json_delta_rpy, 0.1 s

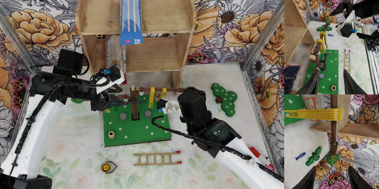R 378 -168 283, 86 -11 -50, 50 -4 87, 62. L 354 75 335, 14 -82 -56, -99 -17 0, 45. Camera -8 14 926, 53 -2 -85, -2 -100 1

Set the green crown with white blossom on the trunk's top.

{"right": {"position": {"x": 0.9, "y": -5.4, "z": -1.7}, "rotation": {"roll": 3.8, "pitch": -0.2, "yaw": -0.2}, "grip": 0.93}, "left": {"grip": 0.49}}
